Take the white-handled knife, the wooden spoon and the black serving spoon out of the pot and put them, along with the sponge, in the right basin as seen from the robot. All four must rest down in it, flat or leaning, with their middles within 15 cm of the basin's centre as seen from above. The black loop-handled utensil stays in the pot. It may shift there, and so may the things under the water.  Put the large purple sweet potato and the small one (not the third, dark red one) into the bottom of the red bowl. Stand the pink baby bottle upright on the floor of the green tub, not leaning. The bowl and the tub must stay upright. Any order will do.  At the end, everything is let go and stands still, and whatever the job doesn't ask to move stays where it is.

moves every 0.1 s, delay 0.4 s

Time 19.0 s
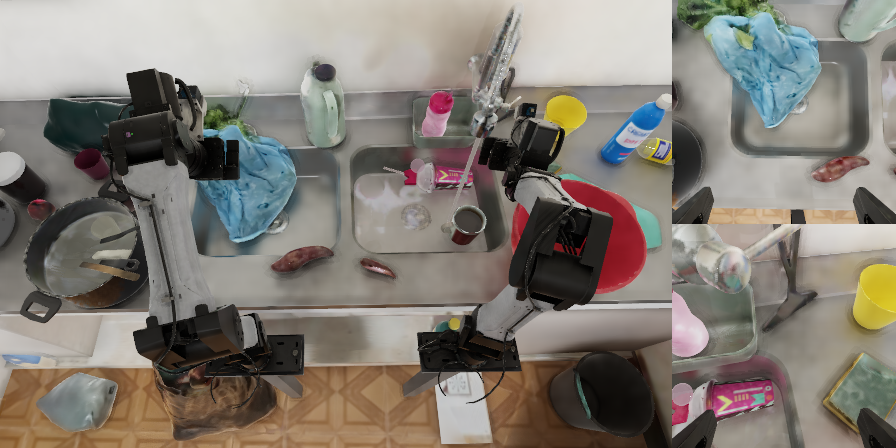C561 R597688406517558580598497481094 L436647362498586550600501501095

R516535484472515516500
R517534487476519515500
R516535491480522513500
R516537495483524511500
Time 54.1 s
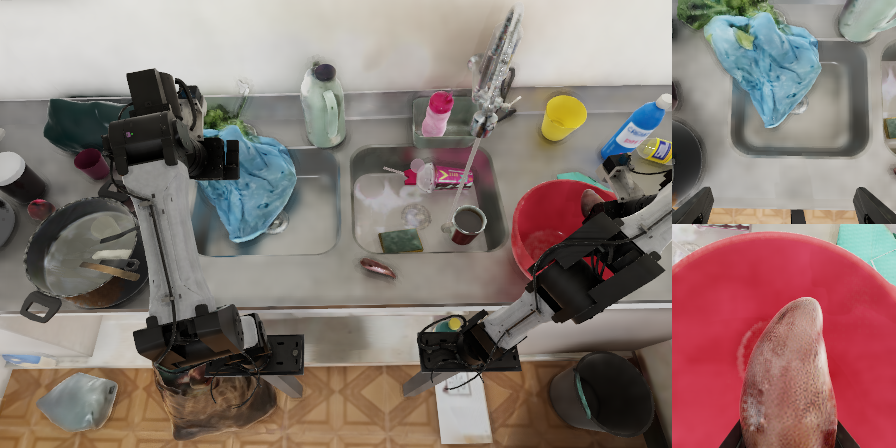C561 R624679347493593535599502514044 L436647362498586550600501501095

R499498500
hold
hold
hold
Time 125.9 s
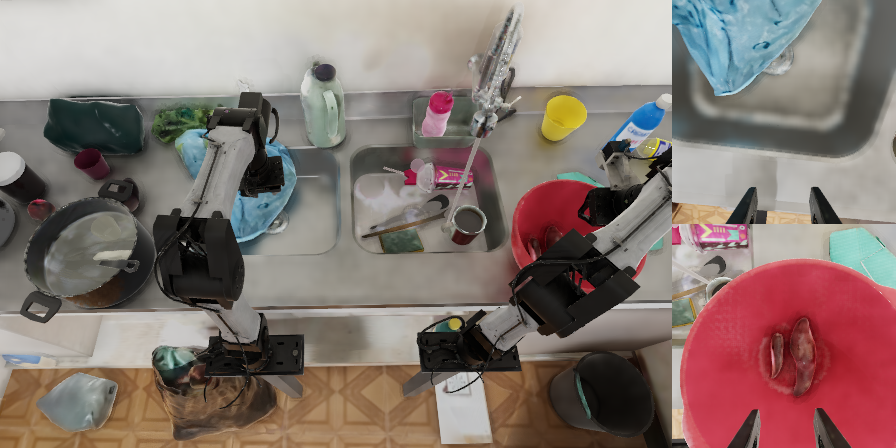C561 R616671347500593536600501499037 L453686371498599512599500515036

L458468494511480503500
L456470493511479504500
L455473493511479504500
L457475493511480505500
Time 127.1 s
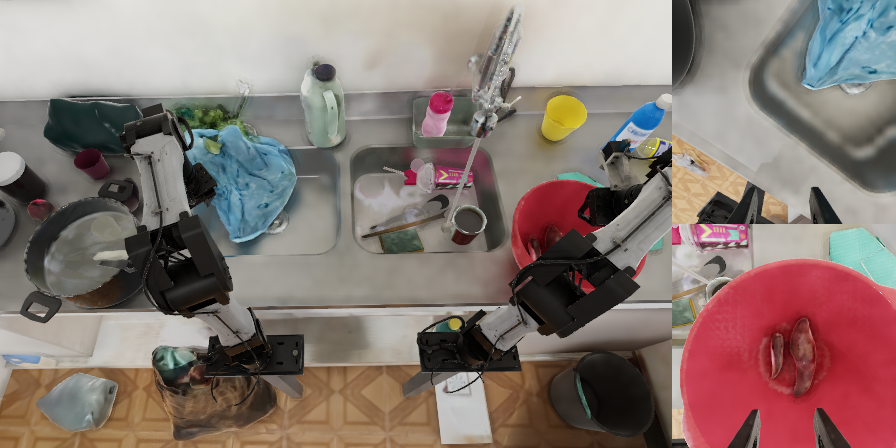C561 R616671347500593536600501499037 L418685360493600503575503566036

L450487496508480508500
L448487496507479509500
L447488496507479509500
L450488495506480509500
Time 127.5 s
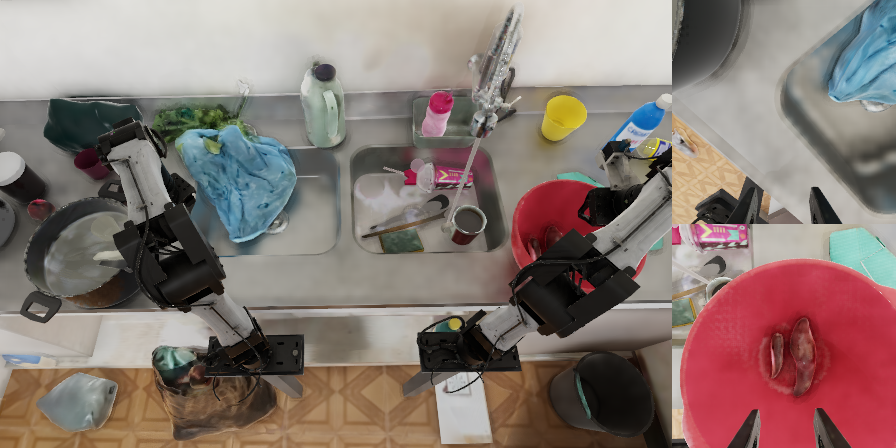C561 R616671347500593536600501499037 L407689355495600497562505578036

L449488493506480509500
L449487493505480509500
L450486493505480509500
L461484495505485510500
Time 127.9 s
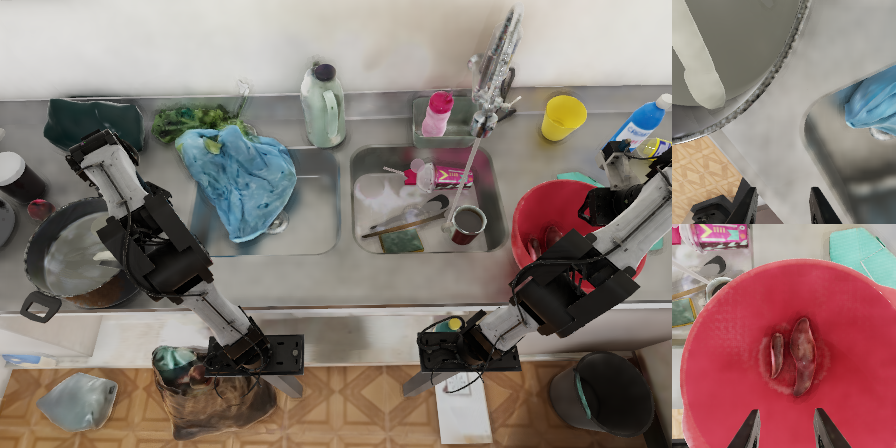C561 R616671347500593536600501499037 L395693352496600494546507588036

L467483494505487509500
L469485494504488509500
L465486493504487509500
L462487491503486511500
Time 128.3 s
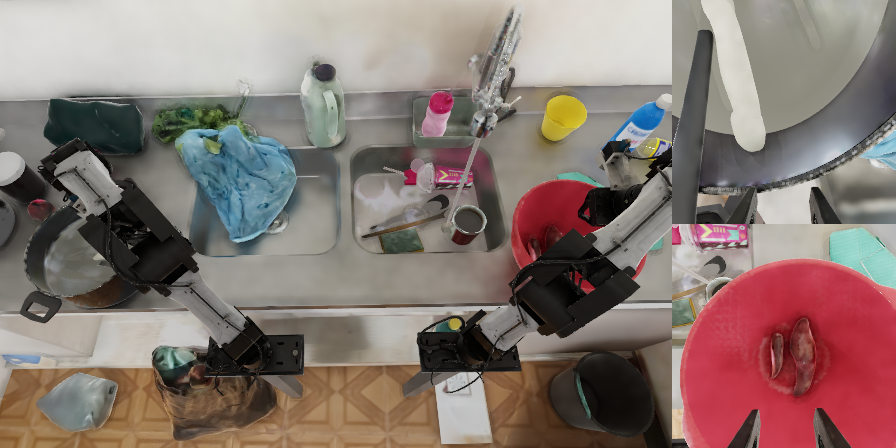C561 R616671347500593536600501499037 L383696349498600492530508595036

L461488491503487512500
L461489490502488513500
L461490490502488513500
L460491489501488513500
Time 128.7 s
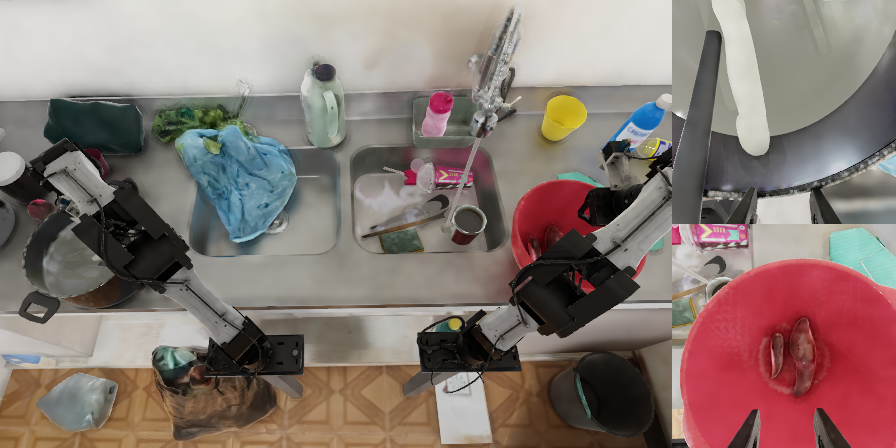C561 R616671347500593536600501499037 L381696349502600492525507597037

L459491489501488513500
L460492488501488514500
L462492489501490514500
L464492489501491514500
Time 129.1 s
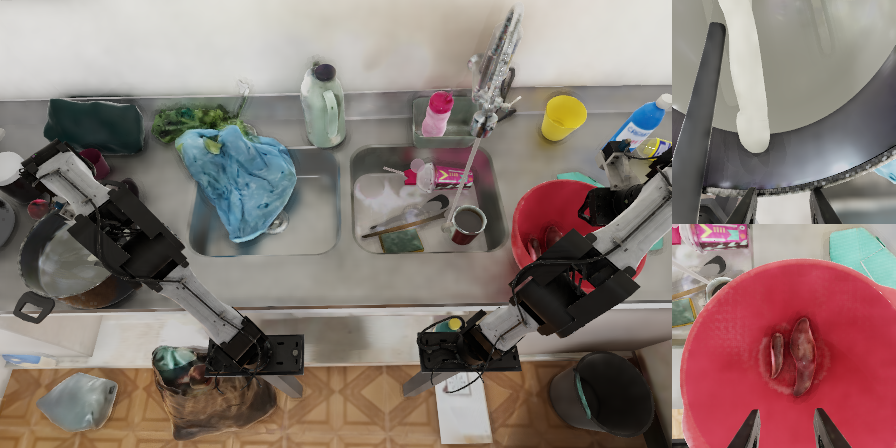C561 R616671347500593536600501499037 L379696349504600492521507598037

L465492490501491514500
L465492490501491515500
L465492490501491514500
L465492490501491514500
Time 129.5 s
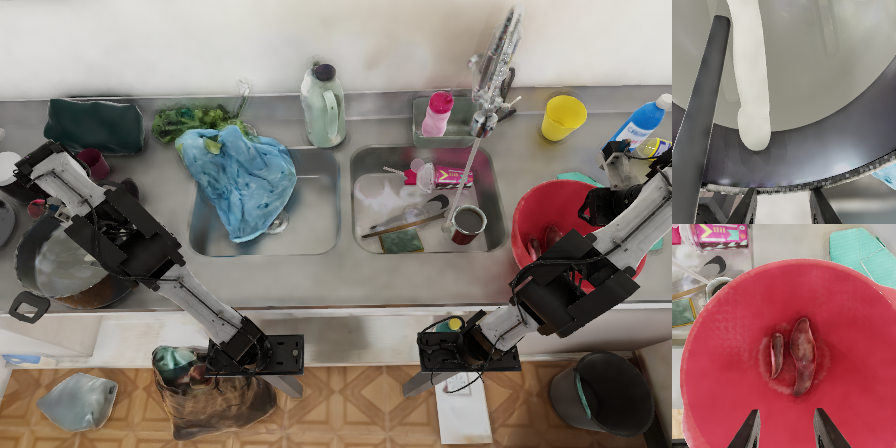C561 R616671347500593536600501499037 L378696348505600492518507598037

L465492490501491515500
L465492490501491515500
L465492490501492515500
L465492490501492515500
L465492490501492515500
L465492490501492515500
L465492490501492515500
L500500500500500500500
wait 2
L496500498
L496500498
L496500498
L496495498502498502500
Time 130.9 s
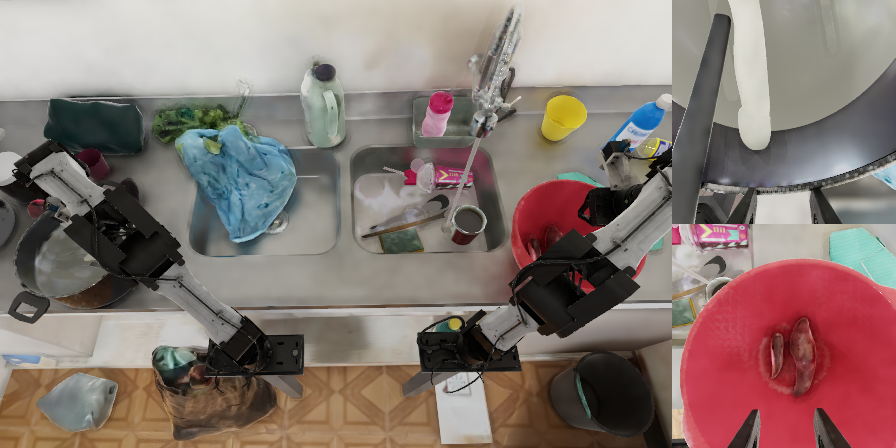C561 R616671347500593536600501499037 L378696348505600492518507598037

L496489498502497502500
L492486498504495502500
L488483497505494503500
L482482497506492504500
L477482497508491505500
L472486497508489506500
L467491497508489509500
L466497496507490511500
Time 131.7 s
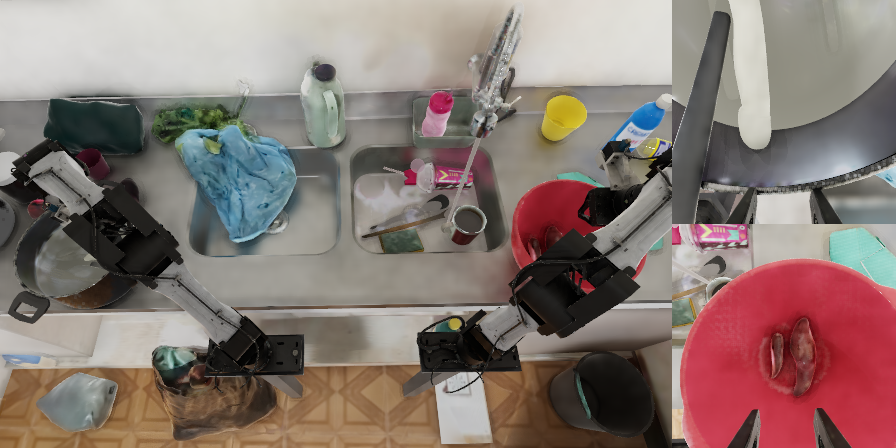C561 R616671347500593536600501499037 L378696348508599491517508598037

L466503496506490513500
L467509496504491513500
L468515496503491514500
L472518496503492513500
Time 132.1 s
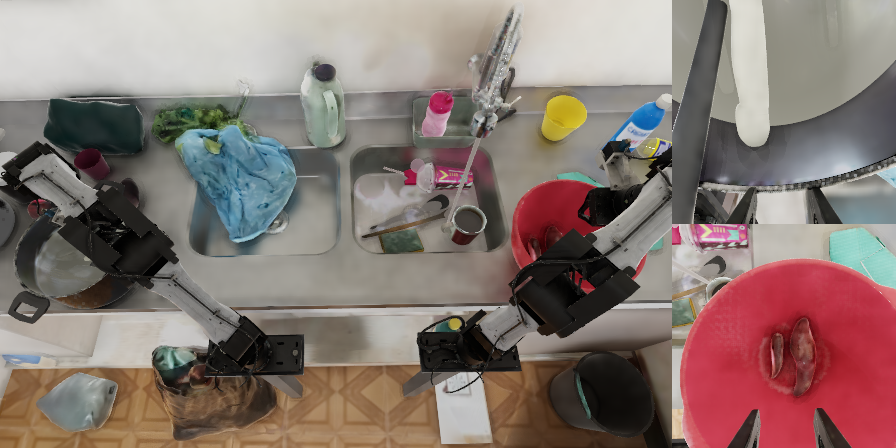C561 R616671347500593536600501499037 L378696348515599495513503599037

L475520496502493512500
L480520496501494511500
L485520496500495509500
L485519497499496508500
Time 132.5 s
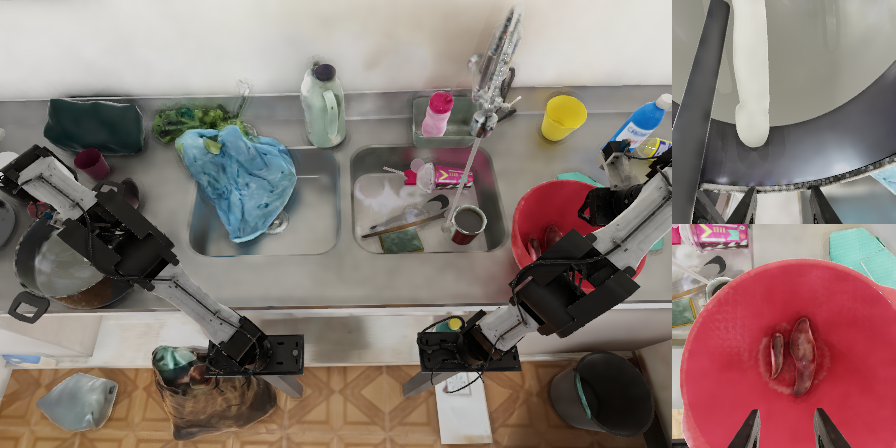C561 R616671347500593536600501499037 L377696348513599499509500600037

L487519497499496507500
L491520496498497505500
L493519496499497505500
L496519497499497504500
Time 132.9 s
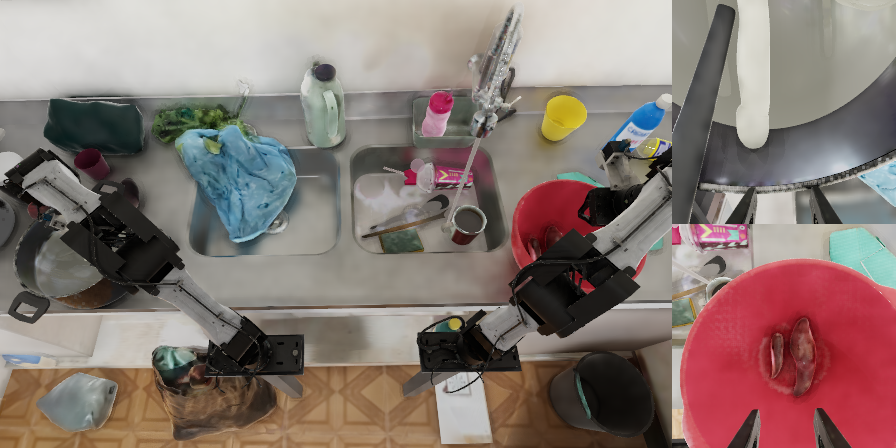C561 R616671347500593536600501499037 L377696348508600502507498600037

L498519496499497503500
L500519496498497501500
L499519495498497500500
L499519495498497499500
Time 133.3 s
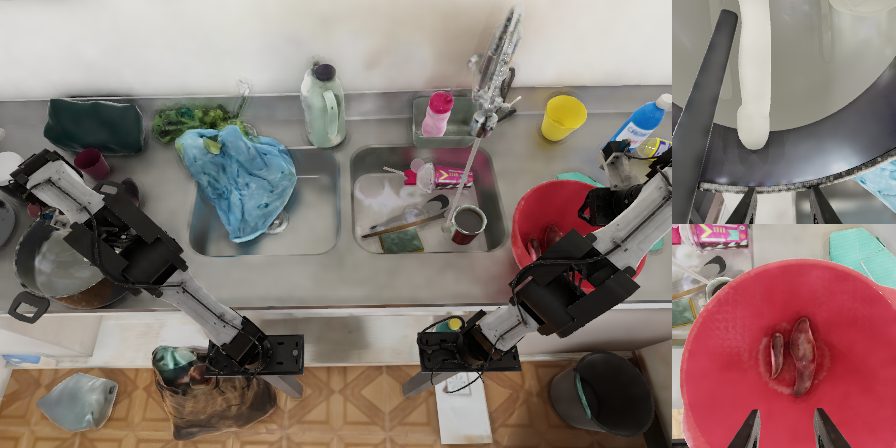C561 R616671347500593536600501499037 L377696348504600502507498600037

L499519495498496499500
L499519495498496499500
L499519495498497499500
L499519495498497499500
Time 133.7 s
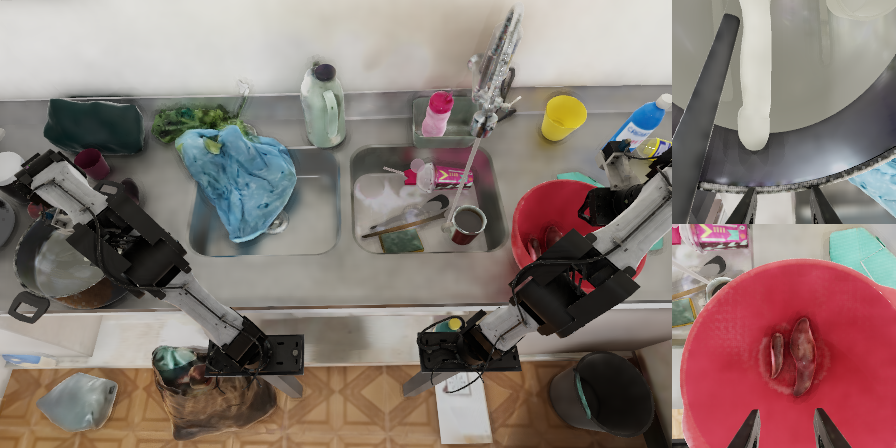C561 R616671347500593536600501499037 L377696348501600502506498600037

L499519495499497498500
L499519495499497498500
L499519495499497498500
L499519495498497498500
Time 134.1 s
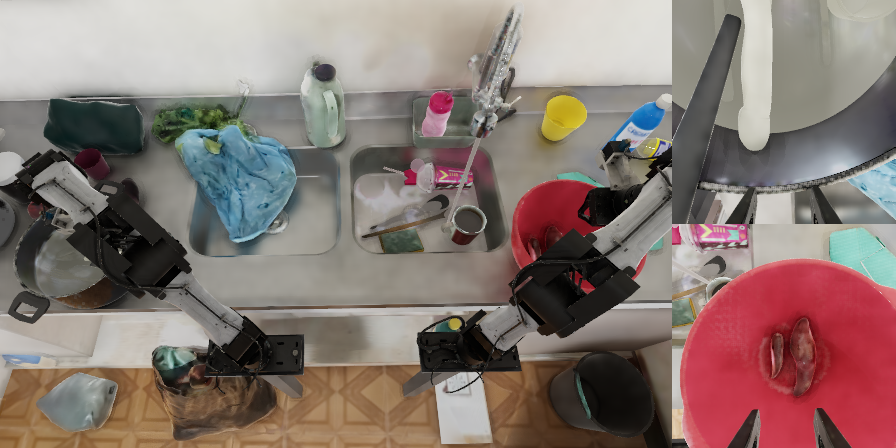C561 R616671347500593536600501499037 L377696348501600502506498600037

L499519495498497498500
L499519495498497498500
L499519494498497498500
L499507495498497499500
L498494497499497500500
L497487497499497501500
L497477498499497502500
L497477498500497503500
L497478498502497504500
L495478498503497506500
L493477498504497507500
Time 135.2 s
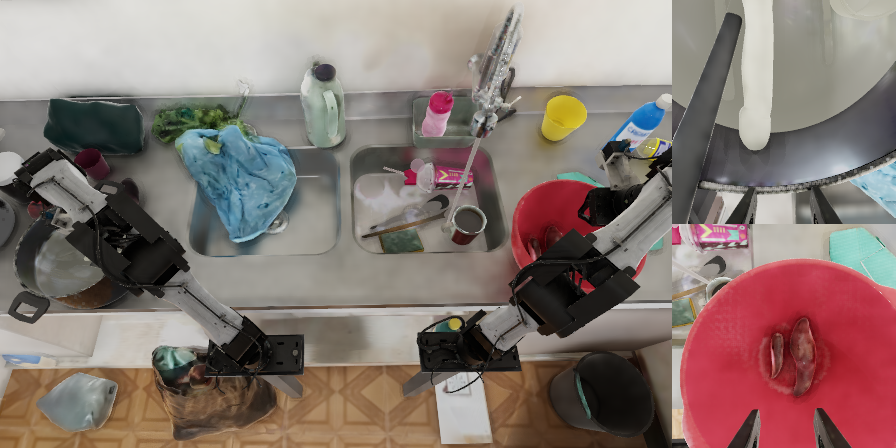C561 R616671347500593536600501499037 L377696348503600500506500600037

L492478499504497508500
L491478500504497508500
L491478500504498508500
L493479500504498507500
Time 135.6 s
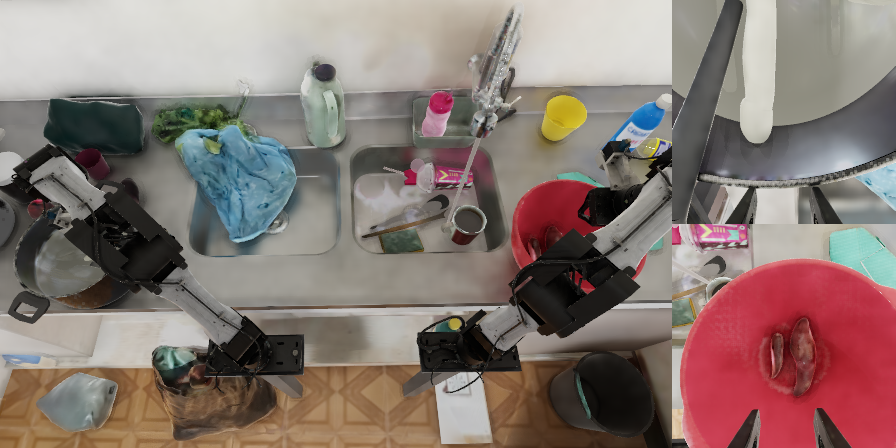C561 R616671347500593536600501499037 L379696348506600497506503600037

L496483500504499506500
L498490500502499503500
L498498500
L498504500
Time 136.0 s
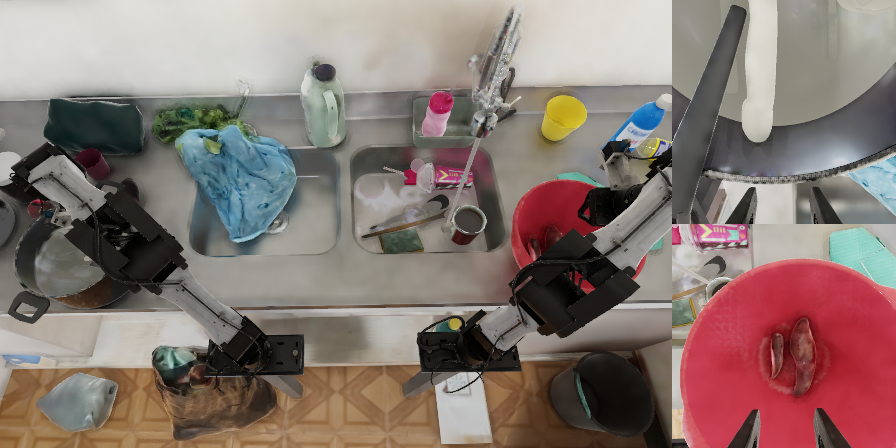C561 R616671347500593536600501499037 L378693349502600498504501600037

L499505500
L499505500
L499505500
L499505500
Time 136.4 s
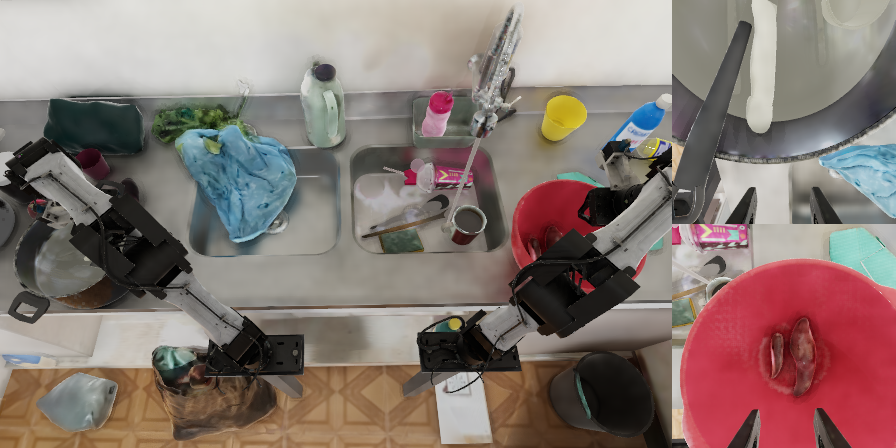C561 R616671347500593536600501499037 L377689349499600501504499600037

L499505500
L499505500
L499504500
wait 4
L492499499
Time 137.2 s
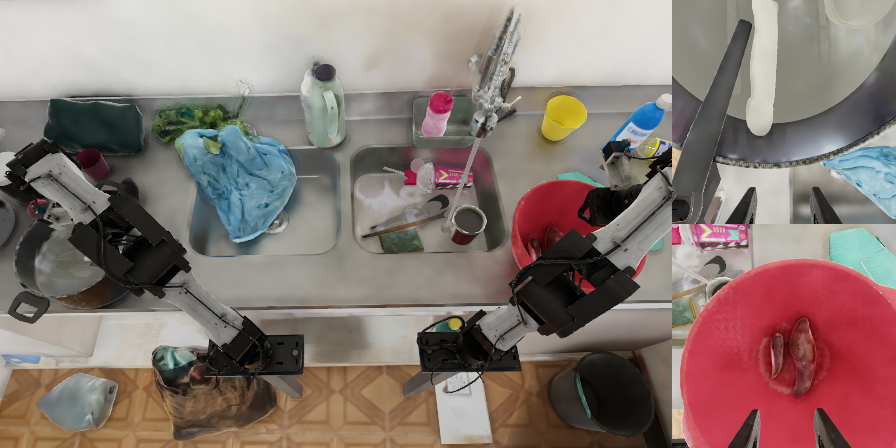C561 R616671347500593536600501499037 L377690348500600500503500600037

L484498498
L477500497
L477503495
L484512495499502497500
L492518496499503496500
L498517497499503496500
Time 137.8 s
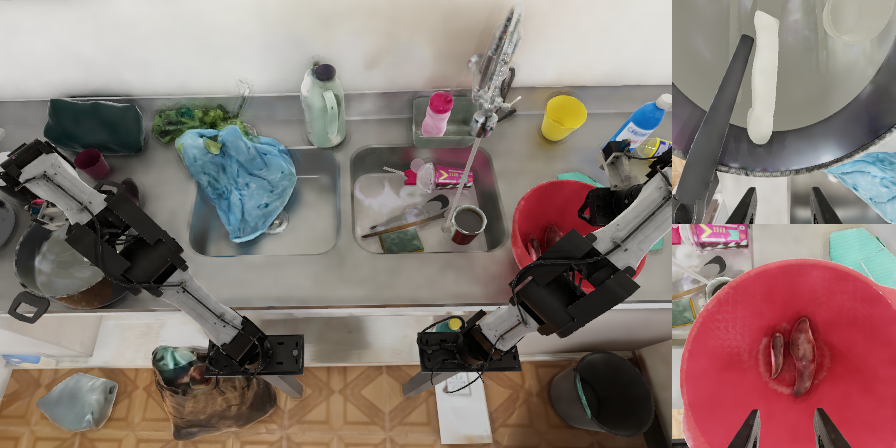C561 R616671347500593536600501499037 L373690349498600501501499600037

L501516500500503497500
L504517501500503497500
L505518500500503497500
L505517501500502497500
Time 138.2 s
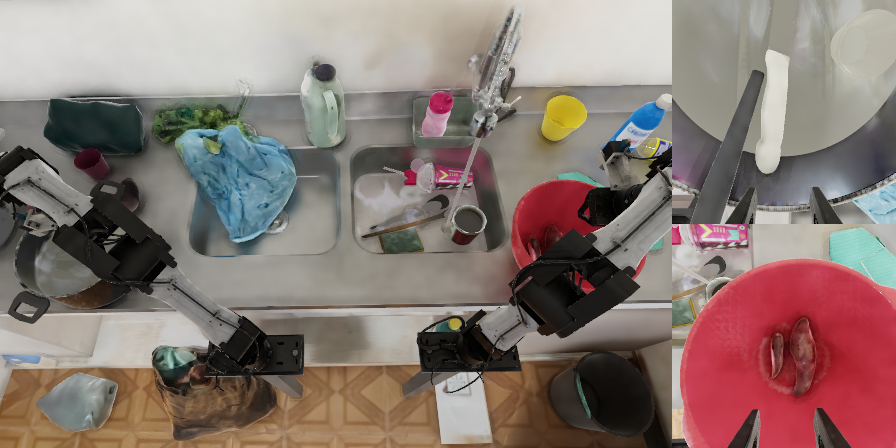C561 R616671347500593536600501499037 L366693347499600500500500600037

L505515501500502497500
L505515501500502497500
L506516501500502496500
L506516500500502496500
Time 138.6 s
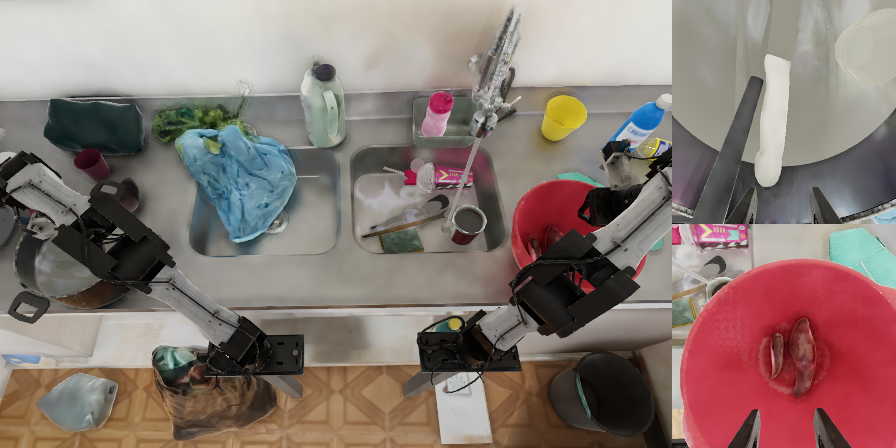C561 R616671347500593536600501499037 L366696347500600500501500600037

L506513500500502496500
L506510500500502497500
L506507500500502497500
L506507500500502497500
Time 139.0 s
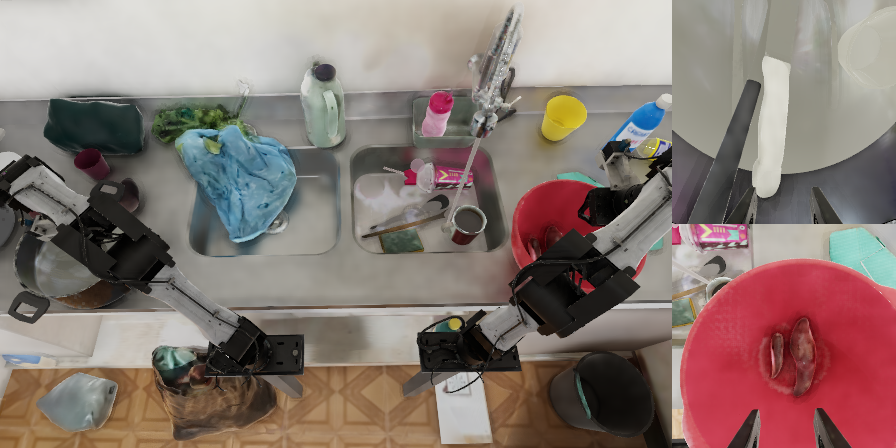C561 R616671347500593536600501499037 L366699347500600500501500600037

L506507500500502497500
L506506499500502497500
L506506499500502497500
L504504500
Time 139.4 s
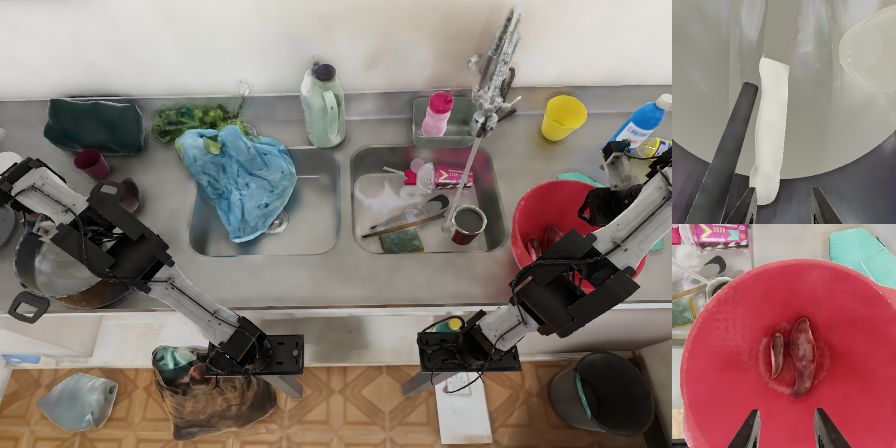C561 R616671347500593536600501499037 L366700347501600500501500600037

L502502500
hold
hold
hold
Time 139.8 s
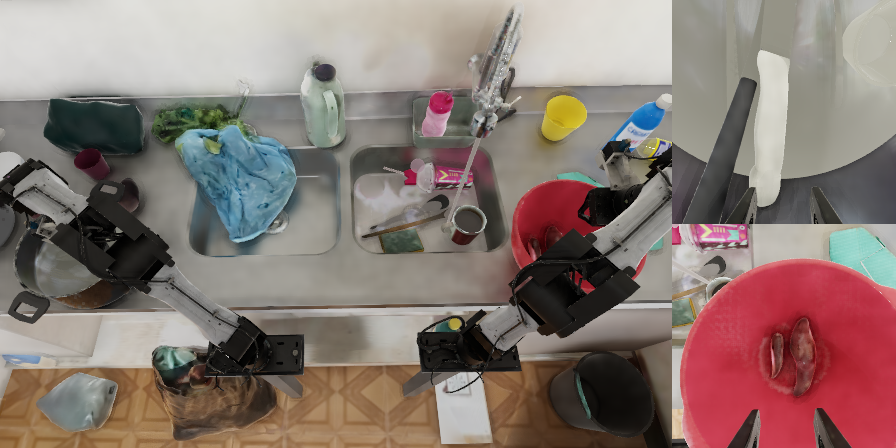C561 R616671347500593536600501499037 L367701347503600500503500600037

L509500500500500498500
L517501500499499495500
L516500500500499495500
L517496501500499497500
L518494501500499498500
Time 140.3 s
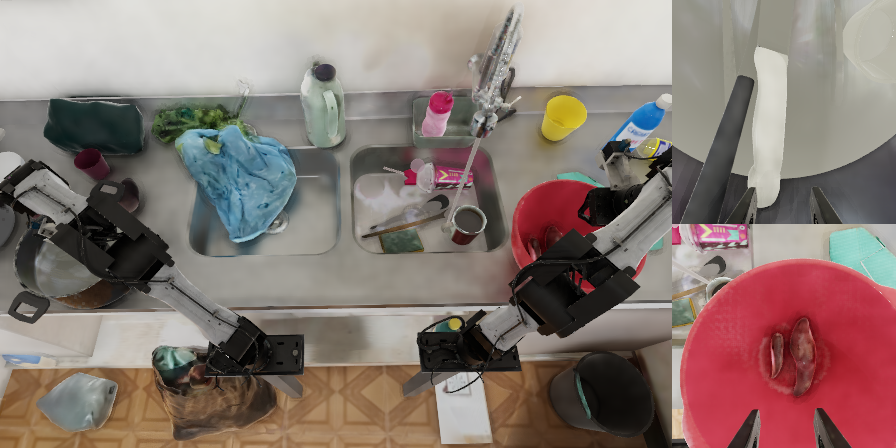C561 R616671347500593536600501499037 L367702347504600500503500600037

L519493501
L521493501
L520493502500499498500
L522493502500499497500
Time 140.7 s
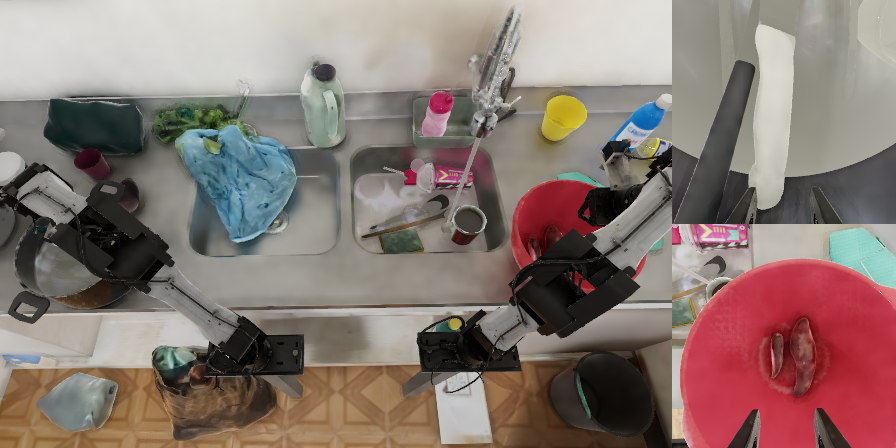C561 R616671347500593536600501499037 L370704346507600499503501600037

L522493502500500496500
L524493501500500495500
L526493501499500495500
L527493501499500495500
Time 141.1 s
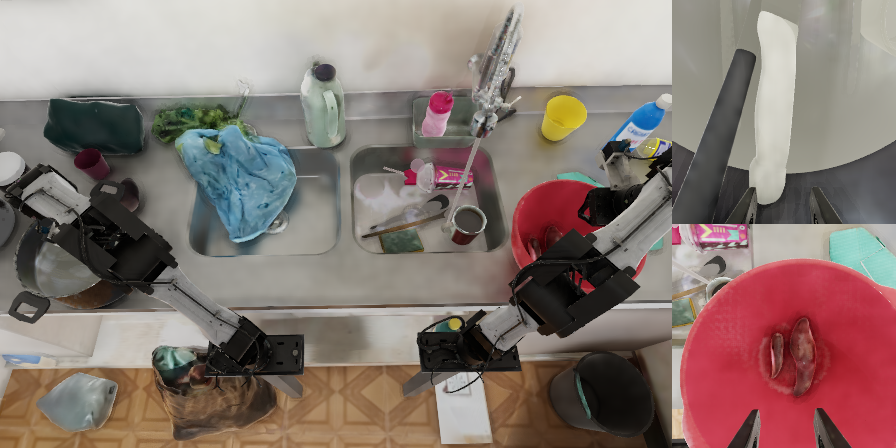C561 R616671347500593536600501499037 L372704346506600499503500600037

L526493500499500495500
L523493500499500495500
L521493500499500495500
L519493500499500495500
